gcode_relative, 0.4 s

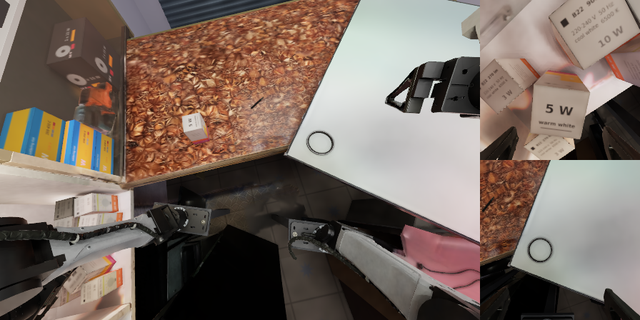R 276 -285 315, 46 -1 -89, -2 -100 0, 93. L -197 496 89, 5 22 -97, 95 -32 -2, 85. Camera 65 -6 567, 28 10 -95, 12 -99 -7

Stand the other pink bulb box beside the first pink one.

T2 G91 G1 X-0.9 Y1.1 Z-1.2 A-0.1 B-0.1 C0.0 S85.7
